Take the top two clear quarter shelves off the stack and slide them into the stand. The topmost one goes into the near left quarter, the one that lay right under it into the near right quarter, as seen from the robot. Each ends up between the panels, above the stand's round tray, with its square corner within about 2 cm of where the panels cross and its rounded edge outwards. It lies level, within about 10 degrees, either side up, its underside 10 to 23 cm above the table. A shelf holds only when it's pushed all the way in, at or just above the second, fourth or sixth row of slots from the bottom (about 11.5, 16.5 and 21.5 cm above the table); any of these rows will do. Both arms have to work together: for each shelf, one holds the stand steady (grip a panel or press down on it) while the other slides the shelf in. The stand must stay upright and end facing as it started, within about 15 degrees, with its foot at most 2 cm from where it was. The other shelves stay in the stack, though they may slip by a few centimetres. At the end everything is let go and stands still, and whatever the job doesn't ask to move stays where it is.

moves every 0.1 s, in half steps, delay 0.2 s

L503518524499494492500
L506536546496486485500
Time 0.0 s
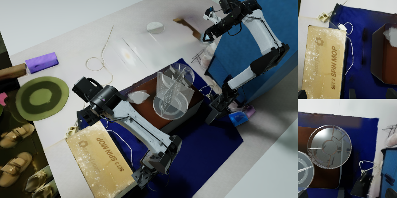C559 R582659449470588536576499564095 L447659331468588534573500569095

L508552567493480478500
L502542548496480482500
L504542542496474485500
L507542545495470487500
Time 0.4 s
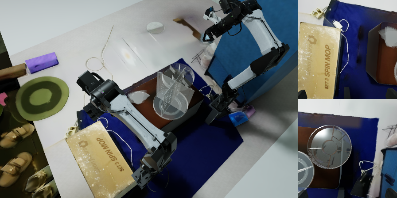C559 R582659449470588536576499564095 L449665340475592531571496570095

L513554558493468483500
L509546546493474485500
L507548542493470485500
L511544543494468488500
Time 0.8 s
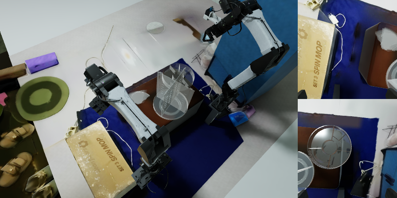C559 R582659449470588536576499564095 L451672349479594525563493578095

L517554552492466487500
L513544541493474490500
L512542538493470493500
L514542542493468493500
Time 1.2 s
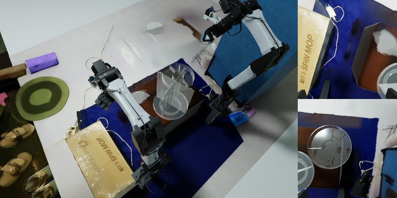C559 R582659449470588536576499564095 L454679357483596520553492584095

L519550553491464491500
L515540540493474493500
L514538539495470494500
L515536540496468495500
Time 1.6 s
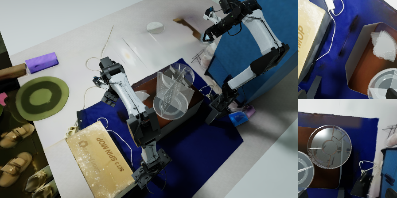C559 R582659449470588536576499564095 L457688365486598514542494590095

L522546552495464494500
L519540538493474495500
L519542538493472495500
L519540538493468495500
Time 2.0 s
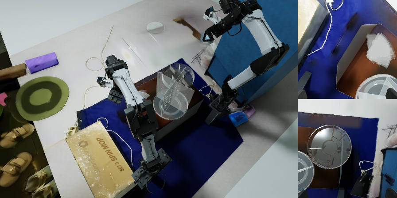C559 R582659449470588536576499564095 L461695373487599511531494595095

L524550549492464494500
L520542534493472495500
L524544532492472494500
L524544532493468495500
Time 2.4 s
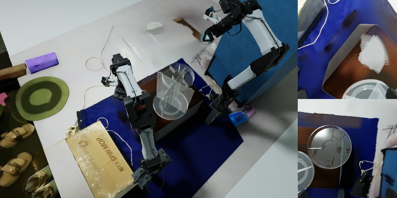C559 R582659449470588536576499564095 L464702381490599507518495598095

L530556544493466493500
L526548529492474494500
L529550528492472494500
L531548532493468493500
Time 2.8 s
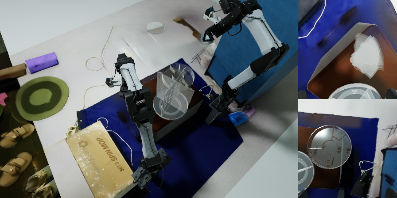C559 R582659449470588536576499564095 L468710388491600504506496600095

L536556543494464491500
L532548528493474493500
L534552524491472491500
L535552527493470493500
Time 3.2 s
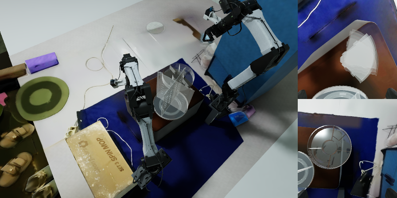C559 R582659449470588536576499564095 L472718395493600502493497600095

L537556534494468491500
L535552520491474491500
L532546513491476491500
L525538510495476494500
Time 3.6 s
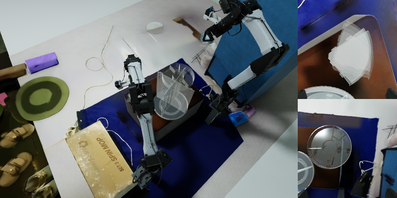C559 R582659449470588536576499564095 L477726401496600502480498598095

L522534511493478495500
L524534507493482495500
L523530506492484494500
L518526498491488496500
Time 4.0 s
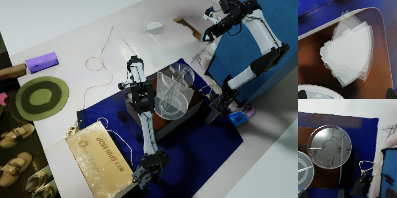C559 R582659449470588536576499564095 L480730404498600502471497596095

L515524496491488496500
L516524492491490496500
L516524492491490496500
L516524494491492496500
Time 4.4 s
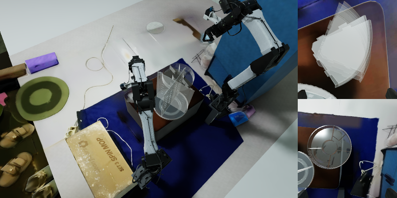C559 R582659449470588536576499564095 L481733406499600502466497594095

L515520493491494496500
L511516491491496496500
L509512484490496497500
L507510483491496499500
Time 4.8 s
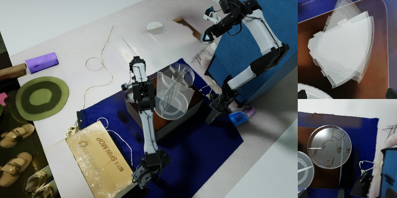C559 R582659449470588536576499564095 L483735408499600503464497593095

L507510483490498497500
L507512483490498497500
L508512481490498497500
L508512481490498497500
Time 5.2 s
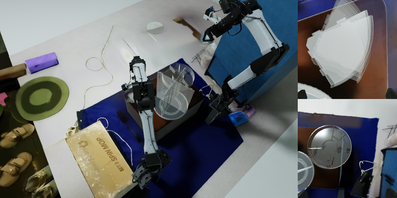C559 R582659449470588536576499564095 L483735408500600503463497593095

L508512481490498497500
L508512481490500497500
L507512480490500497500
L507512480490500497500
L507512480490500497500
L507512480490500497500
L508530481488508499500
L509546484488516499500
L508554486491520499500
L505550489496522499500
L502532494497516500500
L500524500500512500500
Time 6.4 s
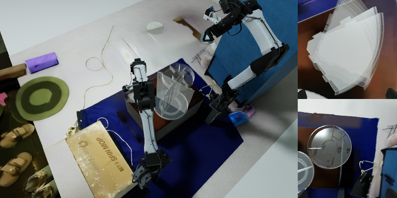C559 R582659449470588536576499564095 L484741406501600498469502595095

L500522503502508501500
L499524502
L500528497
L501524496
